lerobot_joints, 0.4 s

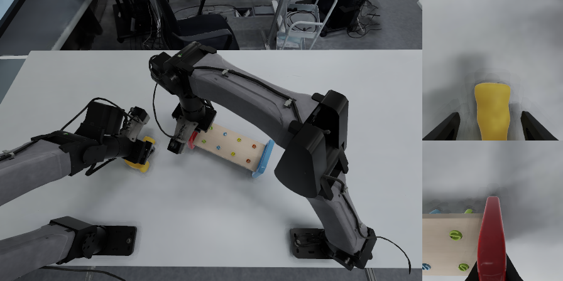R joints 50 138 130 -80 2 -106, 309 53 81, 3 1 -100, 42 91 2, 16. L joints -15 78 32 -20 4 5, 268 230 32, 39 -16 -91, -38 -93 1, 71. Camera 60 2 563, 40 1 -92, 1 -100 -1
{"right_j1.pos": 49.8, "right_j2.pos": 138.0, "right_j3.pos": 129.8, "right_j4.pos": -79.5, "right_j5.pos": 1.5, "right_j6.pos": -105.7, "right_grip.pos": 18, "left_j1.pos": -15.5, "left_j2.pos": 77.7, "left_j3.pos": 32.5, "left_j4.pos": -19.6, "left_j5.pos": 3.6, "left_j6.pos": 5.5, "left_grip.pos": 77}

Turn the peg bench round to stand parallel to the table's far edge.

{"right_j1.pos": 50.0, "right_j2.pos": 136.8, "right_j3.pos": 125.3, "right_j4.pos": -78.5, "right_j5.pos": 1.0, "right_j6.pos": -106.6, "right_grip.pos": 0, "left_j1.pos": -15.8, "left_j2.pos": 78.4, "left_j3.pos": 31.7, "left_j4.pos": -18.1, "left_j5.pos": 3.2, "left_j6.pos": 4.7, "left_grip.pos": 76}
